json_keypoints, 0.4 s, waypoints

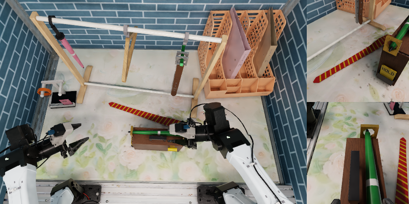R 214 -82 212, 3 89 -45, 100 -1 3, 39. L 216 246 230, 54 -77 -35, -82 -58 0, 60. Camera 53 -17 922, 38 0 -92, 1 -100 0
{"right": {"points": [210.2, -188.4, 266.6, 184.0, -81.1, 211.1, 243.1, -81.9, 213.0]}, "left": {"points": [150.6, 337.9, 272.1, 183.0, 223.1, 230.1, 248.1, 269.0, 230.4]}}

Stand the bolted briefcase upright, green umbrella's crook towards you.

{"right": {"points": [205.0, -150.6, 243.8, 179.0, -42.8, 189.0, 238.9, -45.1, 188.8]}, "left": {"points": [150.6, 337.5, 272.5, 182.7, 222.7, 230.6, 247.7, 268.5, 230.4]}}
